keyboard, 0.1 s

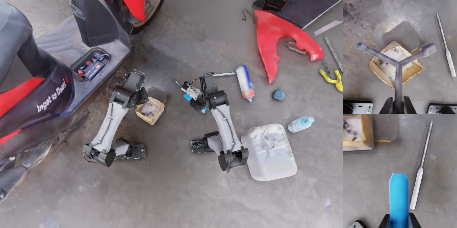R 109 1097 377, -35 90 26, 60 0 80, 22. L -147 1047 371, 13 95 29, 93 -22 29, 14. Camera 1298, 0 96 27, 100 0 0

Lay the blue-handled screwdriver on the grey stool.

R> d9 r2 w3 e2 x22 L> d3 f3 s5 k1 e2 l1 x14
